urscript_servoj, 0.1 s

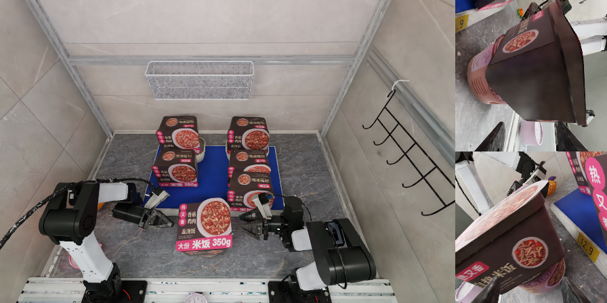R joints 6 86 10 52 -80 9, 198 -118 119, 6 100 -7, 83 -9 -55, 59. L joints -2 106 49 -77 76 66, 190 135 121, -20 -96 -18, -36 -9 93, 49. Camera -110 -73 875, 64 1 -77, 1 -100 0
servoj([0.1126, 1.5005, 0.1824, 0.9079, -1.3909, 0.1512]) # right
rq_move(96) # right
servoj([-0.0374, 1.8429, 0.8509, -1.3474, 1.3217, 1.1504]) # left
rq_move(122) # left

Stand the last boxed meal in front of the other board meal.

servoj([0.1209, 1.5111, 0.1864, 0.9239, -1.4260, 0.1417]) # right
rq_move(99) # right
servoj([-0.0495, 1.8811, 0.8494, -1.4140, 1.3214, 1.1655]) # left
rq_move(123) # left
